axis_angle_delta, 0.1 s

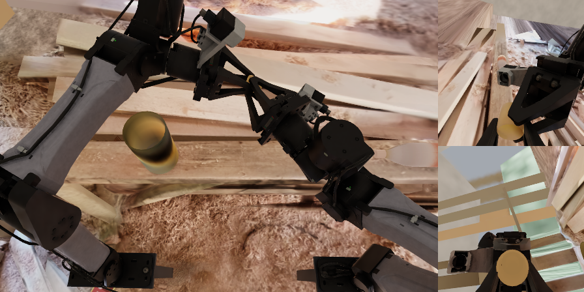R 302 -38 329, 80 59 10, -13 32 -94, 27. L 313 -26 333, -13 -94 -30, -99 8 15, 28. Camera -8 -5 763, 41 6 -91, 2 -100 -5

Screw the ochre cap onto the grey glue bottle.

right position: -0.2 0.2 -0.2; rotation: -0.68 -0.18 0.71 1.6; gripper: 0.0
left position: -0.3 -0.1 -0.4; rotation: 0.32 0.95 0.00 1.6; gripper: 1.7
